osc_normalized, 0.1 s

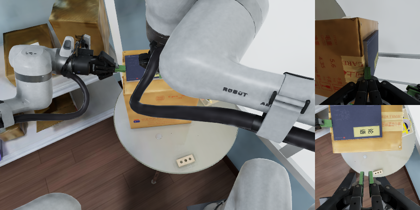R 375 -87 422, 26 -3 -96, -6 -100 1, 14. L 543 33 283, -6 -96 -27, -4 -27 96, 0. Camera 8 2 838, 54 -11 -84, -18 -98 1

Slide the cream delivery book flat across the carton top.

[0.000, 0.000, 0.000, 0.000, 0.000, 0.000, 0.69, -0.001, -0.003, 0.000, 0.000, 0.000, 0.000, 1.00]
